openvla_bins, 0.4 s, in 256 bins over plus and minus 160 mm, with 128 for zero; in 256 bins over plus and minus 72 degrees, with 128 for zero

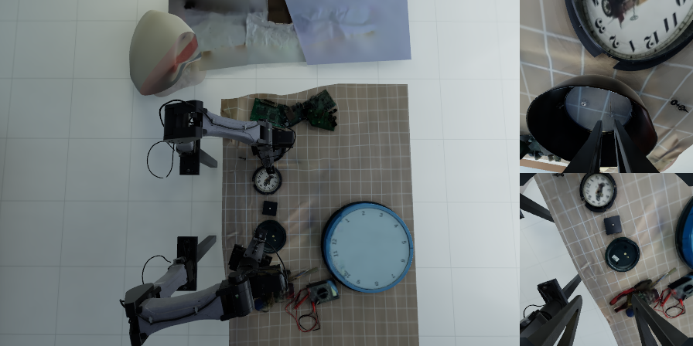R -25 253 797, 7 -15 99, 94 34 -2, 70. L 22 -102 1002, 6 7 100, -97 24 4, 18. Camera 1027, 0 -8 -100

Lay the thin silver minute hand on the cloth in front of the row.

128 128 128 128 128 128 193 128 128 128 128 128 128 46
